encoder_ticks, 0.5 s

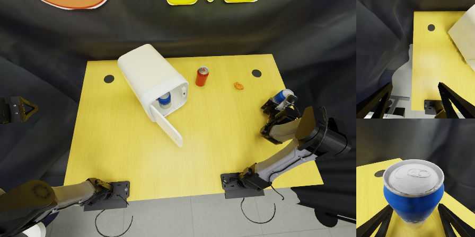R joints -37 117 32 70 0 -1, 369 -577 43, 78 -57 -27, -59 -81 1, 87. L joints 40 89 111 -89 18 36, 272 474 311, 48 2 -88, 2 -100 -2, 92. Camera 58 7 717, 35 -5 -94, -7 -100 3
1632,3380,2417,2842,2043,2032,87,2500,3057,3316,1041,2251,2453,92

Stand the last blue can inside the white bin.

1633,3422,2446,2880,2037,2035,87,2500,3057,3316,1041,2251,2453,92
